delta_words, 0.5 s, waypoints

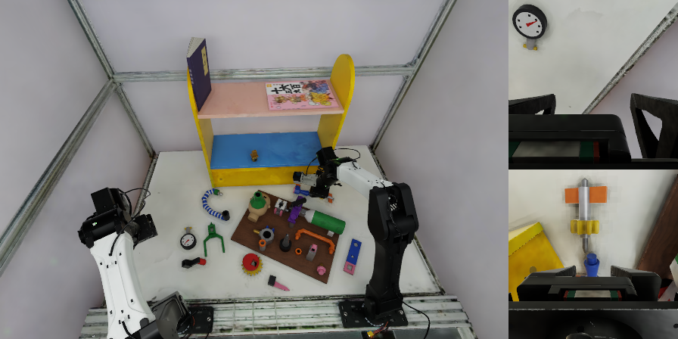R 239 816 572, -18 95 27, -31 20 -93, 45. L -363 660 304, -23 91 34, -87 -3 -50, 73. Camera 877, -1 76 65, 100 2 0

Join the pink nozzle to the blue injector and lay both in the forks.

R left 5 down 5 away 4 tipaway 1 ccw 1 tipleft 1 open 1 L right 1 tipaway 0 open 1
